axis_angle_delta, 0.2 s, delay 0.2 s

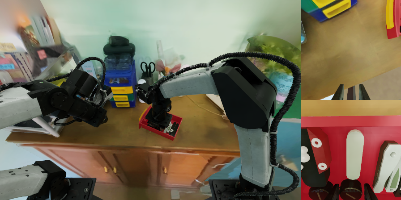R 253 -29 18, -1 0 -100, -43 -90 1, 35. L 226 198 125, 37 -19 -91, -46 -89 0, 21. Camera -79 -4 555, 69 2 -72, 1 -100 -1

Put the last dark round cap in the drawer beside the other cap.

right position: -0.1 -0.3 2.8; rotation: 0.01 -0.92 0.38 0.6; gripper: 3.4
left position: 0.0 0.0 0.0; gripper: 2.1
